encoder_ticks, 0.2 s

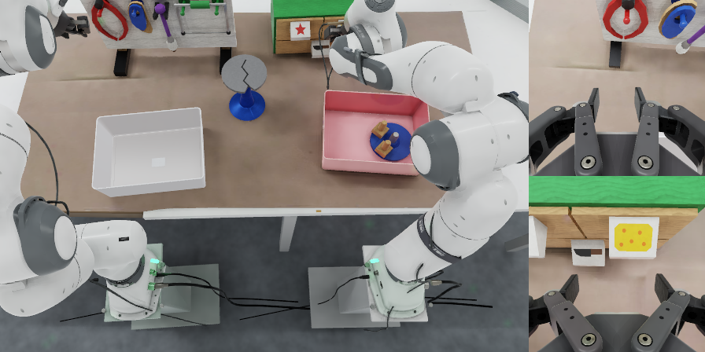R joints 23 6 -11 -119 -8 152 17, 661 -260 167, 47 3 -88, 6 -100 0, 88. L joints 3 -27 1 -128 -2 131 4, 527 482 343, 49 4 -87, 8 -100 0, 44. Camera -192 -12 1110, 38 1 -92, 0 -100 -1
2308,2120,1922,692,1960,3781,2237,88,2083,1736,2062,587,2030,3539,2088,44

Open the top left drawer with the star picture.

2343,2106,1931,671,1900,3779,2336,87,2083,1736,2062,587,2030,3539,2088,44
